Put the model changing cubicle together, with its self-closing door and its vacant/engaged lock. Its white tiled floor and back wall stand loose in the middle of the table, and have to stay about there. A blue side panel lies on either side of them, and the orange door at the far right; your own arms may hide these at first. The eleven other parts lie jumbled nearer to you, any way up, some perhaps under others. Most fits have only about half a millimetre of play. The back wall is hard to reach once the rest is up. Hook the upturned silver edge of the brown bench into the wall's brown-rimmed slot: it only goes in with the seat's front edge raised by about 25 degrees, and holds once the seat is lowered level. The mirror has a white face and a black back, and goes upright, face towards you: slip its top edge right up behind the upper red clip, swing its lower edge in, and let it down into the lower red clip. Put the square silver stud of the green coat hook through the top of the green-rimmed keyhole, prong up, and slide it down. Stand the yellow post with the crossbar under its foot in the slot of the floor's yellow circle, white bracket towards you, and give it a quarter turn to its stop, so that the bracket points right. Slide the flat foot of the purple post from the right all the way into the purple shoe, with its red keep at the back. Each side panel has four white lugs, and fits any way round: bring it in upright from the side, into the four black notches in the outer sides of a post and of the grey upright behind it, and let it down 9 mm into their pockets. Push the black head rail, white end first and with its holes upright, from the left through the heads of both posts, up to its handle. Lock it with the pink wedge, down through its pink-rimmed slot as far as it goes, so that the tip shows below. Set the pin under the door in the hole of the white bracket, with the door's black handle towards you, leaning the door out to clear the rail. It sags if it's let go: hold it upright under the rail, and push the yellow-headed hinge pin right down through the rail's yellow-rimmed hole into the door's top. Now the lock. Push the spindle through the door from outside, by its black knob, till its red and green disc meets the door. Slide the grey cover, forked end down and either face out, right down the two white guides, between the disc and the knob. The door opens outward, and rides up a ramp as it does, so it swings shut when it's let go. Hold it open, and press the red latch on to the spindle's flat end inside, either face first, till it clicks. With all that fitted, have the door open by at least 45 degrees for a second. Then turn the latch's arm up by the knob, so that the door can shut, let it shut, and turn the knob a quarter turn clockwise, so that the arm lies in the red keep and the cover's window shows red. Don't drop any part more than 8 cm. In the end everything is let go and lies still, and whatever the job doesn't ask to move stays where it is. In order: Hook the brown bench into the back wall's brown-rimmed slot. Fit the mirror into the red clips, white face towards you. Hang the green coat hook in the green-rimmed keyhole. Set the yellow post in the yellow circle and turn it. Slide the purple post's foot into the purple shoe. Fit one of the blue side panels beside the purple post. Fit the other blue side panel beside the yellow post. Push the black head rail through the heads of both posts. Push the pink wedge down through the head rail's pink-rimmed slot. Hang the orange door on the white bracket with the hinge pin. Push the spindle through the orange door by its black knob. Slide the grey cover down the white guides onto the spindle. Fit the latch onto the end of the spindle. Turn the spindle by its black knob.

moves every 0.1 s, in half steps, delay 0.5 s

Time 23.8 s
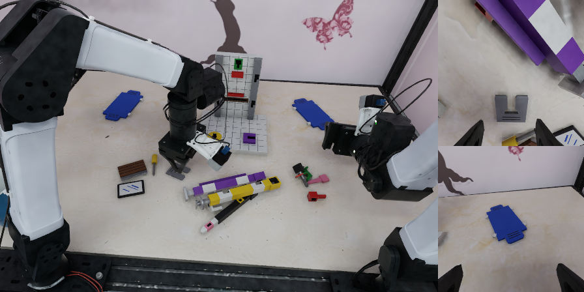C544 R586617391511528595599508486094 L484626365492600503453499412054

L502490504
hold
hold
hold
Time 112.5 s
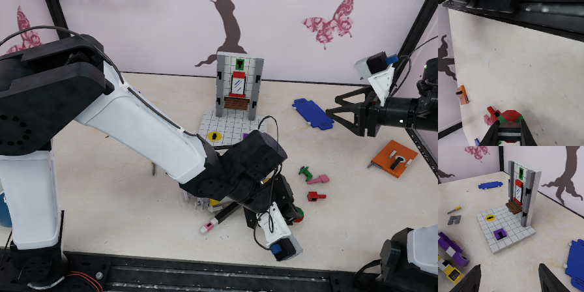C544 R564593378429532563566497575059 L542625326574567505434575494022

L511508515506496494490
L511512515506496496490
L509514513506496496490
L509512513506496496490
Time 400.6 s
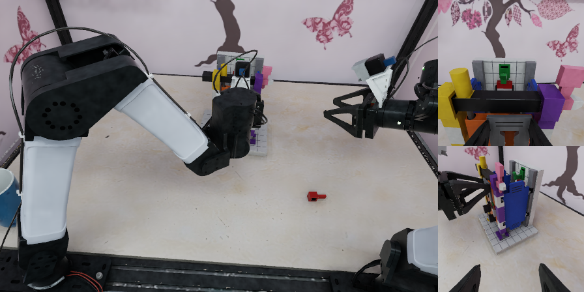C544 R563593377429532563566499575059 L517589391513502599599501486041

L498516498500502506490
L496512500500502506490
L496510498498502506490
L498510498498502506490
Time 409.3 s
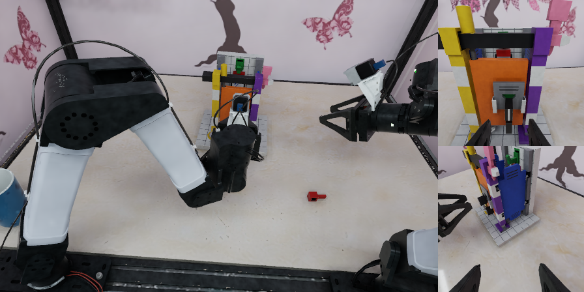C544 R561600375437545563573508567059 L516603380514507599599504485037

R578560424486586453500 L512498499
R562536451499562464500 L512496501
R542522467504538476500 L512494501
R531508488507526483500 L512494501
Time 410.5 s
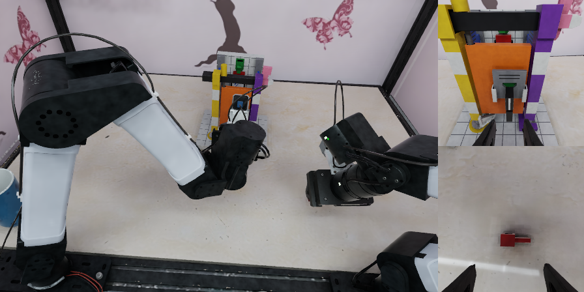C544 R562628342504588548600495501068 L516605380514517597599503485030

hold
hold
hold
R495506512504500504500
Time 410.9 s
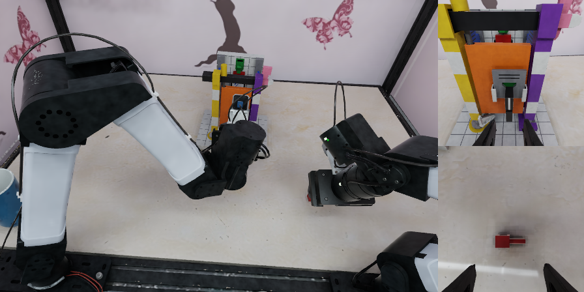C544 R564628342507587549600493498068 L516606380514518597599503485030

R492510525506502506500
R491524535508502505500
R489530543508502505500
R495536539504502504500
R495532535504500504500
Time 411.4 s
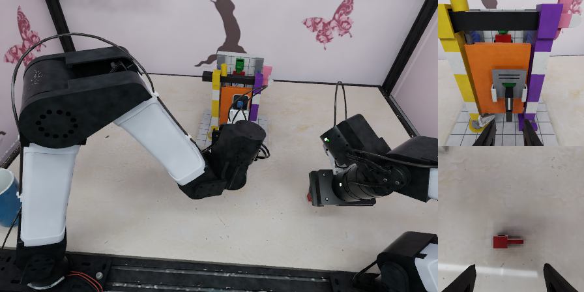C544 R564628342508587549600492497068 L516606380514518597599503485030

R494518527504500504500
R493510519502498504500
R493504515
R495502510
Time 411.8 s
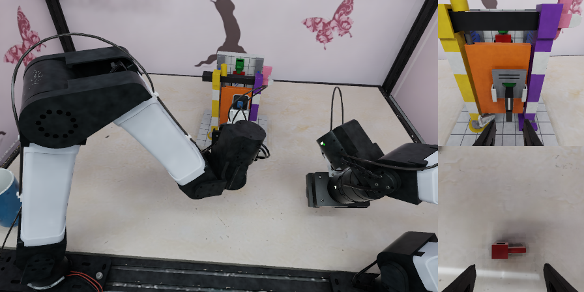C544 R564633345509586550600492495068 L516606380514518597599503485030

R495500508
R494500506
R494500506
R494500506
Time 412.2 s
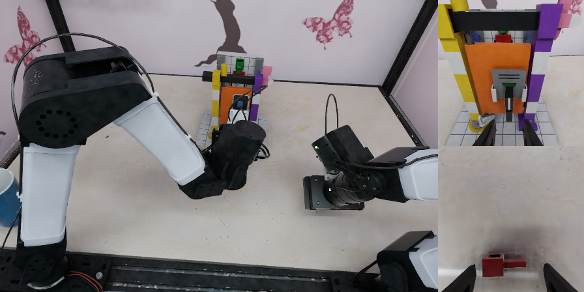C544 R565638347511587548599490494068 L516606380514518597599503485030

R494500504
R494500504
R496500502
hold
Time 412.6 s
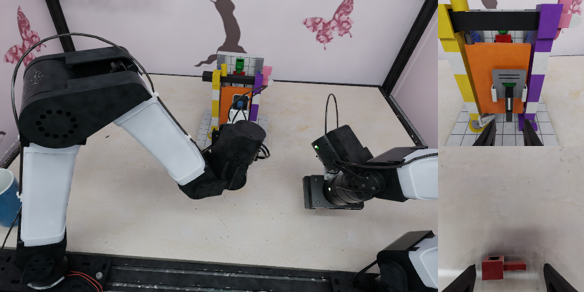C544 R565638347511587549599491494069 L516606380514518597599503485030

hold
hold
hold
R502500500500500500460
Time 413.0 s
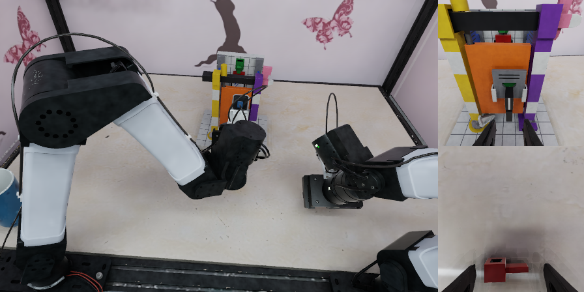C544 R564638348509587549600492495069 L516606380514517597599503485030

R502500500500500500460
R500500500500500500460
R500498500502500500461
R500500500500500500461
R500500500500500500461
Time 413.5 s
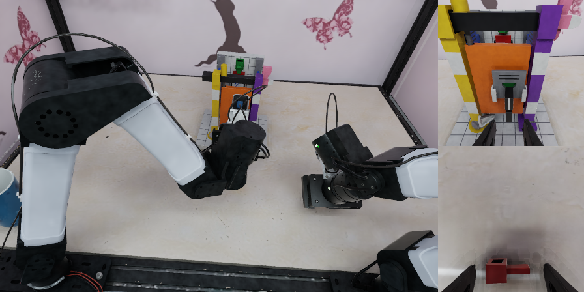C544 R564638348509587549600492495060 L516605380514517597599503485030

hold
hold
hold
hold
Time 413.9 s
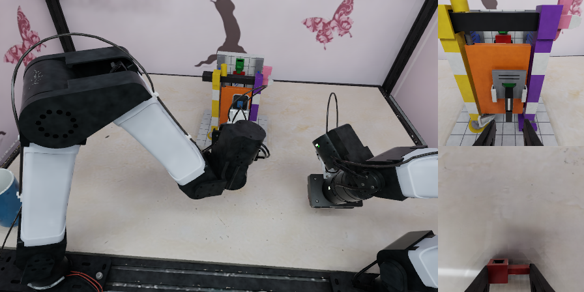C544 R564638348509587549600492495040 L516605380514517597599503485030

L503500510
L506500520502502502500
L506502532502502502493
L503510542500500504493
L503522542498500506500
L505532538497502508500
L504540530495502510500
L502540524495502512500
L501536516497502510500
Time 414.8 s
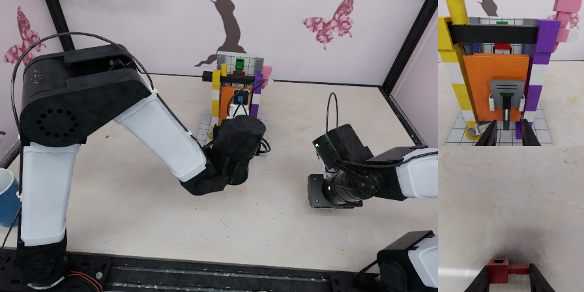C544 R564638348509587549600492495040 L517602382514515598599500485025

L501536508495502510500
L500536506495502510500
L500536504495502510500
L498536504495500510500
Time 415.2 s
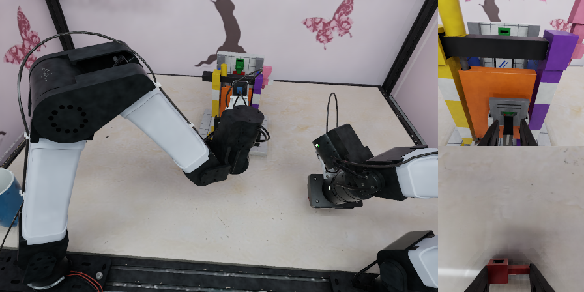C544 R564638348509587549600492495040 L517601388514514598599499486023

L498536504497500510500
L498532504497500510500
L498520504496500506500
L500506502
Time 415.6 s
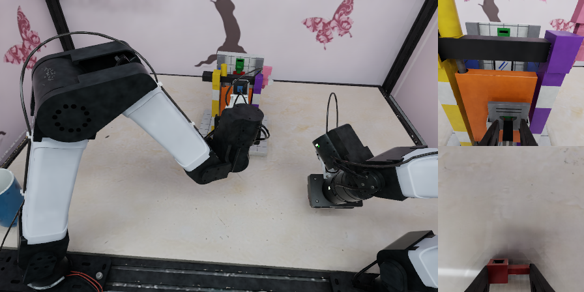C544 R564638348509587549600492495040 L517602389514514598599499486023

hold
L500500500500500500476
L500500498500500500476
L500500498500500500491
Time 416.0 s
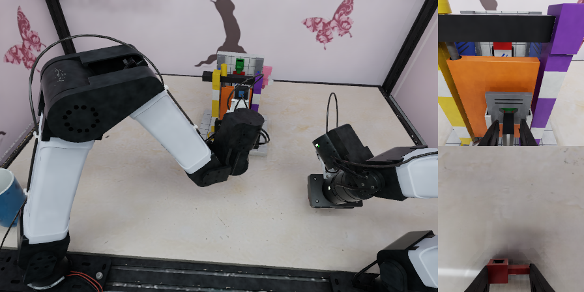C544 R564638348509587549600492495040 L517606389513516598599503486023

L500500498500500500491
L500500498500500500491
hold
hold
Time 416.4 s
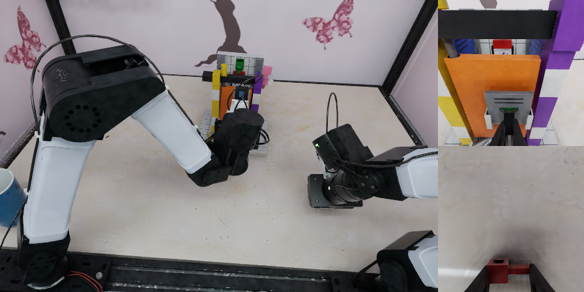C544 R564638348509587549600492495040 L517606390513517598599503486009

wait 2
R502496494498500498490 L508496495502514500491
R505494488496500496490 L515492491502526498491
R507474487494500496490 L515488483504544498491
R507456489496498496490 L516486473504562498491
R489426517508488497490 L513486465502574500491
R471408542518476499490 L513488461504580502491
R442408579537450491490 L509490459504582502491
R420416606555430484490 L507492457504582502491
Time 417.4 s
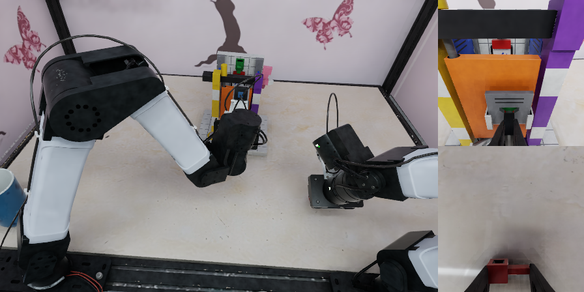C544 R565638347510587548600492495040 L517606390517516597598503483010

R401428622570414471490 L505494456502584504491
R388428629581404464490 L502498454502584504491
R387426617591404457490 L498500454502584504491
R394422605597408454490 L494502452502584504491
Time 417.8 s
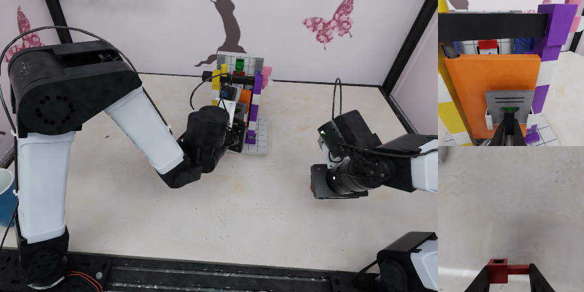C544 R563629350507585553600491501040 L514605387543516589590502456010

R400412586604414450490 L490504455502584504491
R405398574610420447490 L486506455500582506491
R416386553616430445490 L485508459498580504491
R421376538622438444490 L483508463498578504491
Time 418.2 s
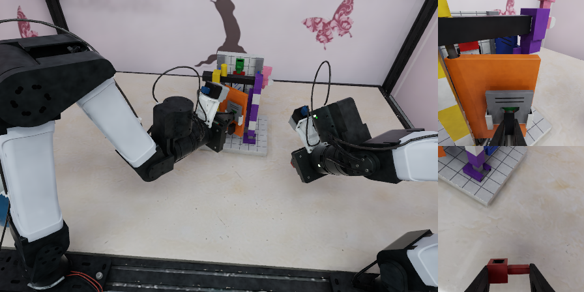C544 R552623366493569572590472535040 L510605385570517570571501429010

R431376519622448442490 L482508471498572502491
R442376504622456442490 L480506477498566500491
R452390498609466451490 L483502489500548500491
R458406495595474459490 L488500499502534500491
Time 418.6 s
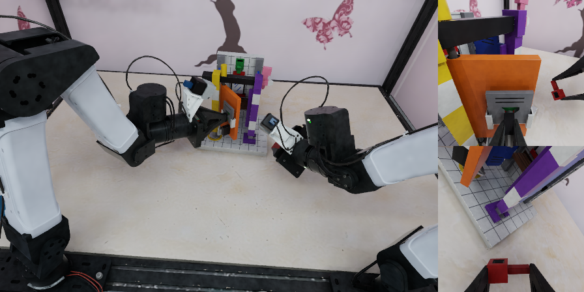C544 R541619379474543587558435549040 L505604384589517543543502410010

R456434505566482475490 L494500496500520500491
R455456518541488487490 L496500494500512500491
R452464530526492498490 L498502494500508498491
R451466540518494505490 L498500494500506498491
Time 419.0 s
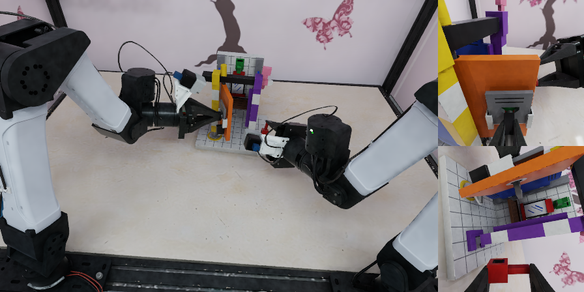C544 R533610384458512590521405523040 L502604385597518515515502401010

R458468533515494507490 L498500496
R466472525513496507490 L498500496
R475474514511496507490 L498500496
R479478508509496507490
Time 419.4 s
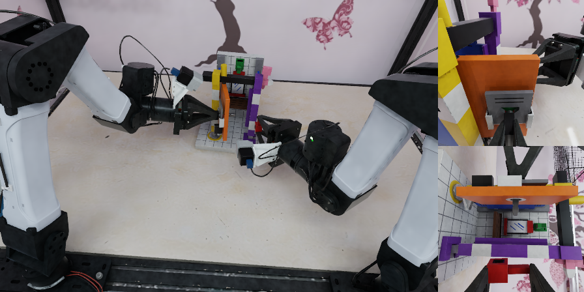C544 R528606385450498587503400500040 L500604386598518506506503400010

R484476503509496507490
R484474503509496507490
R484474503509496507490
R484474503509496507490
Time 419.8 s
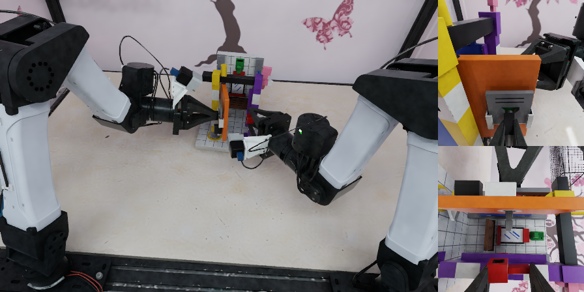C544 R523605390449495586503400496040 L500604385598517505505502400010

R488476503509498507490
R492484501506498506490
R496492500
R498496500
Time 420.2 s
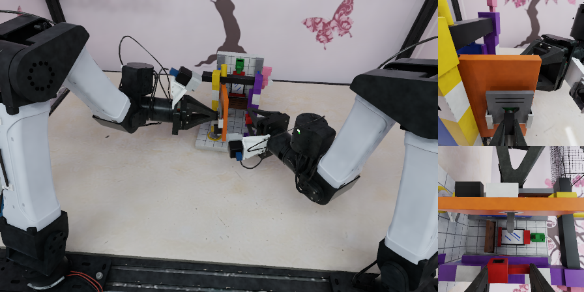C544 R523605391449495586503400496040 L500604385598517504504502400010

hold
hold
hold
hold
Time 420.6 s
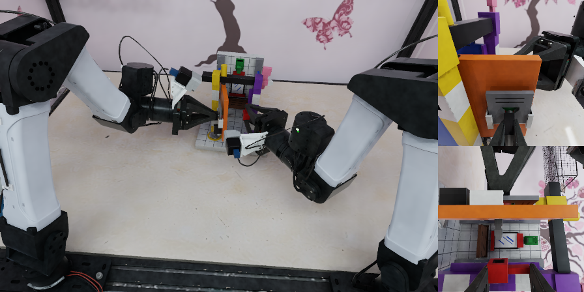C544 R521602391448491585505400492040 L500604385598517504504502400010

R496500498506496500490
R492498497512492497490
R484500497514492497490
R482492497512496495490
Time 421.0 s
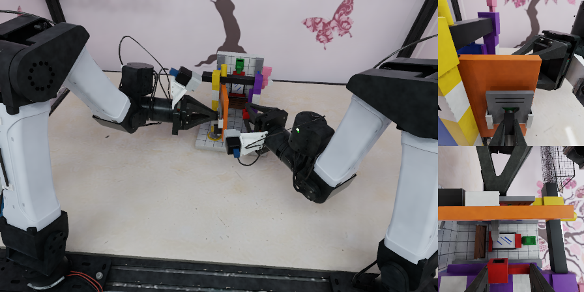C544 R521601391448490585506401492040 L500604385598517504504502400010

R486486499510498497490
R492488499508500497490
R502492500506502498490
R504494502506502498490
R504494502506502498490
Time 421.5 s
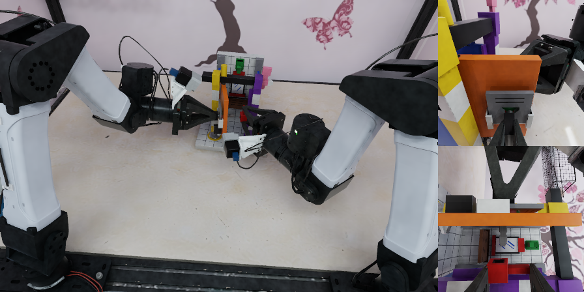C544 R519603391445490583505401491040 L500604385598517504504502400010

R504494502
R504494502
R504492502
R502492500
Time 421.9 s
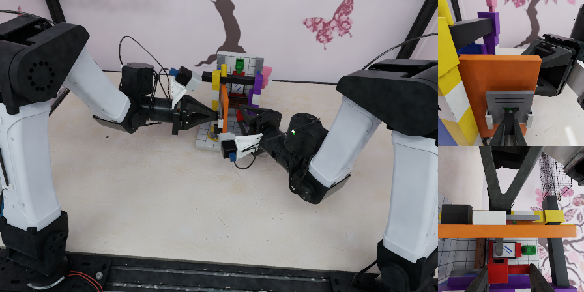C544 R517602390444488582505401489040 L500604385598517504504502400010

R502492500
R502492500
R502492500
R502492500
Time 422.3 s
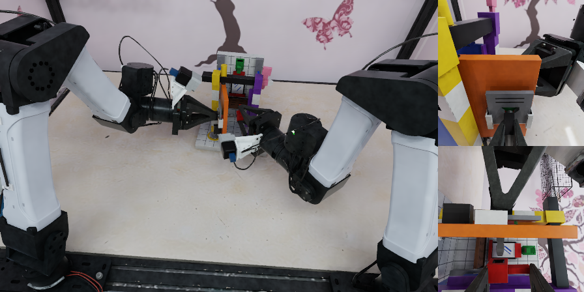C544 R517602390444489582503401488040 L500604385598517504504502400010

R502494500
R500498500500500500490
R500500500
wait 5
R500502500496502500490 L500500500492500501491
R500504502492504503490 L500500500486500499491
R498500500490506503490 L500500500486500499491
R494496496490504505490 L500500500486500499491
R494498496490502503490 L502500500490500501491
R496500498492500503490 L502500500492500501491
R498504500492500501490 L500500500494500500491
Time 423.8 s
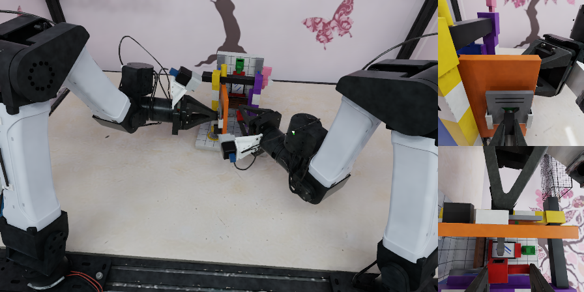C544 R517602391444489582503401488040 L500604385598517504504502400010

R498506500490500499490 L500500500494500500491
R498506500492500499490 L500500500494500500491
R498506500492500499490
R498510500490500499490
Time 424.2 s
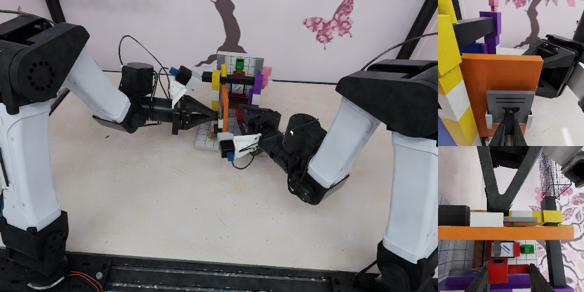C544 R517601390446488583505401488040 L500604385598517504504499400010

R498516500490500497490
R498518500492500495490
R498516500494500494490
R498512500
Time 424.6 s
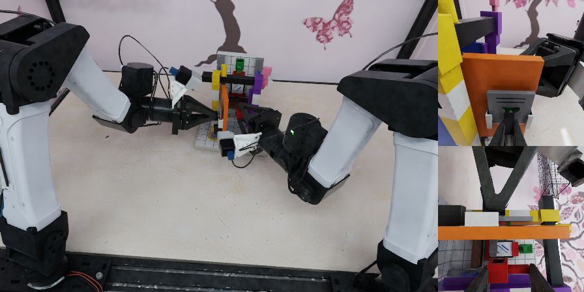C544 R517600390446487583506401488040 L500604385598517504504498400010

hold
hold
R500496502
R500494500
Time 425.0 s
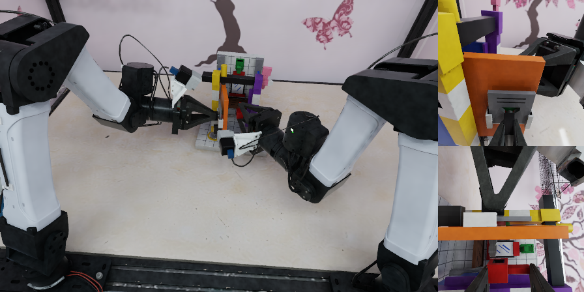C544 R517601390446489583506401491040 L500604385598517503504496400010

R500494500
R500492500502498502490
R500496500
hold
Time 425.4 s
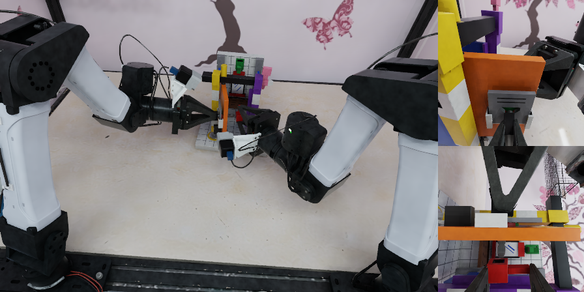C544 R517603390446492584504400493040 L500604385598517503504496400010

hold
hold
R498498502
R498498502502500500490
R492500501
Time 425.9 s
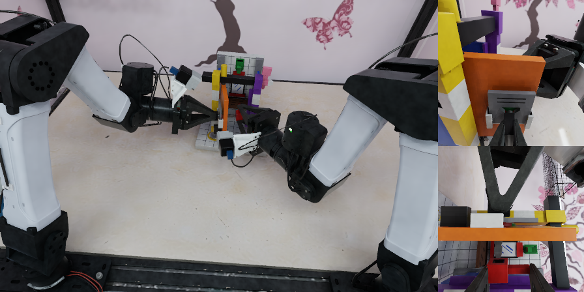C544 R517602390446491584505400492040 L500604385598517503504496400010

R486502499
R482504497
R478506496
R484510495
R484512495
R484512495
R486514495
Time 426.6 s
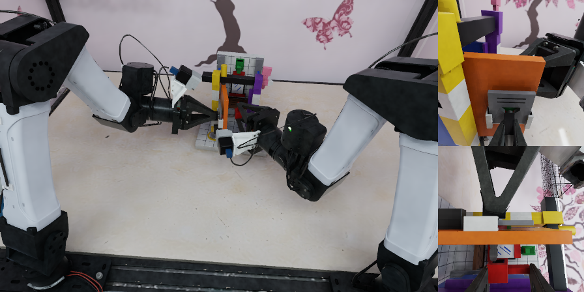C544 R516601391446490584505401491040 L500604385598517503504496400010

R485514493498494496490
R485514493498494496490
R485514493498494496490
R485514493498496496490
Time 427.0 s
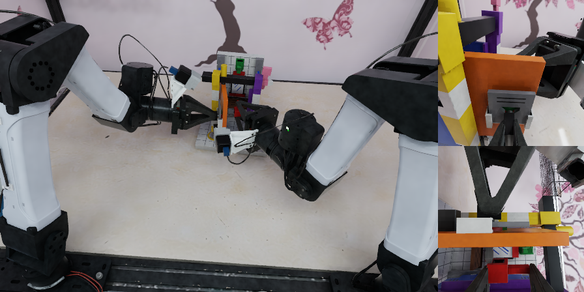C544 R516600391448489585506401491040 L500604385599517503504496400010

R487514493498496498490
R487514493498494498490
R489510493498494498490
R489508493498494498490
R489506493498494498490
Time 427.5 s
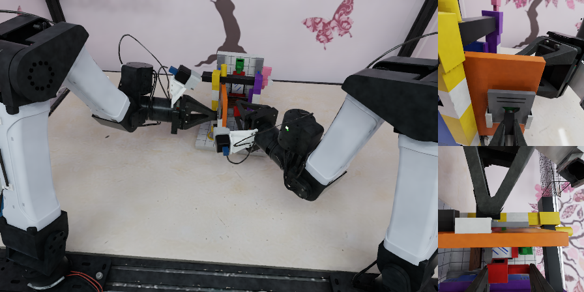C544 R515600391448489585505401490040 L499604385599517503504496400010

R489506493498494498490
R489504493498494498490
R489504493498494498490
R491504493498494498490
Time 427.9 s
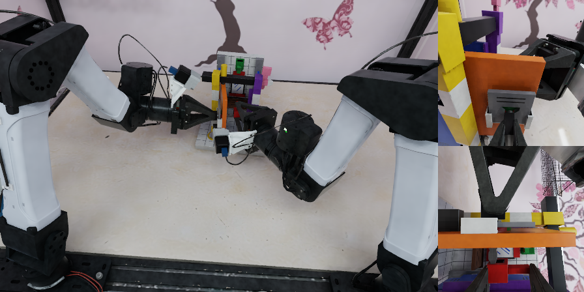C544 R515601391449489585505401490040 L499604385599517503504496400010

R492504495498494498490
R492504495498494498490
R492504495498494498490
R492504495
R492502495
R492502495
R492502495
R492500495
R492500495
R492500495
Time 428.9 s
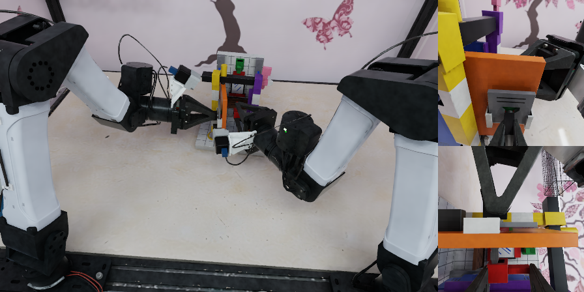C544 R515601391449490585505401491040 L499604385599517503504496400010

R496500494
R498500494
R504500494
R510500493502494498490
R513502493
R519502490
R515504491500498500490
R513500493
R522498502500508500490
R520498502500508500490
R520498502500508500490
R520498502500508502490
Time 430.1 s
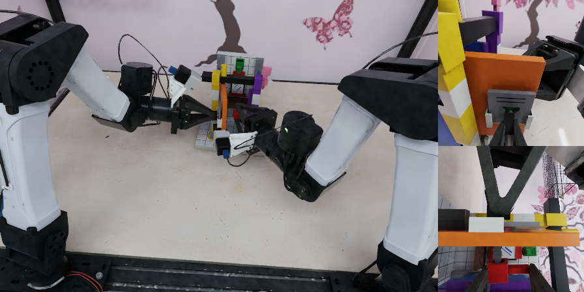C544 R515602390445490583504400491040 L500604385598517503504496400010

R520498502500508502490
R520498502500508502490
R520498502500508500490
R520498502500508500490
R520498502500508502490
R520498502500508500490
R518498503500508500490
R518498503500508500490
R518498503500508500490
R518498503500508500490
R518498503500508500490
R518498503500508500490
R518498503500508500490
R518498503500508500490
R512500503500508500490
R508502503498508498490
R500502504498508498490
R494500502498506498490
R488500503
R482498503
R480498502
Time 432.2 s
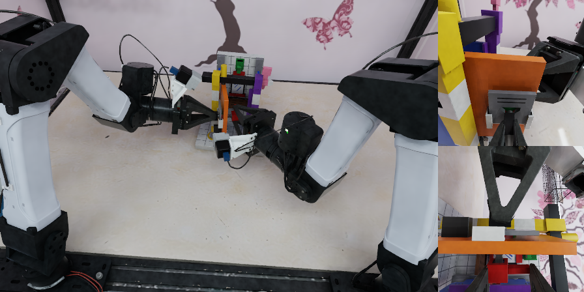C544 R514602390444491582504400491040 L500604385598517503504496400010

R478498502
R482498501
R484498501
R488498501
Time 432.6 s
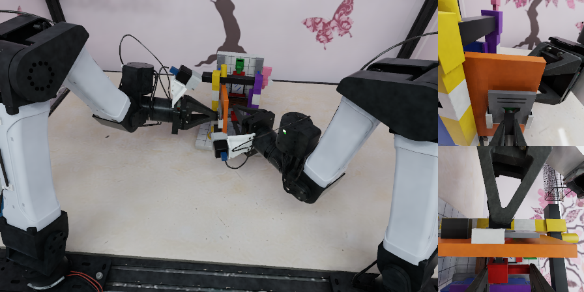C544 R513602390446491584504400491040 L500604385598517503504496400010

R488498501
R488498501
R488498501
R488498501
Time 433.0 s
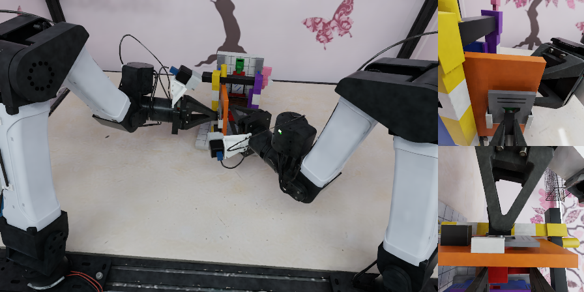C544 R512602390447492584503400492040 L500604385598517503504496400010

R490498501
R492498501
R494498500
R494498498
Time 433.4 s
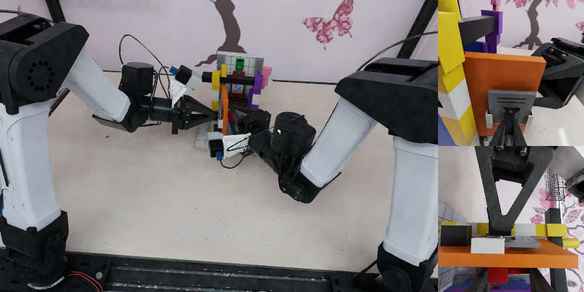C544 R512602390447492585503400492040 L500604385598517503504496400010

R494500498
R494500498
R494500498
R494498498
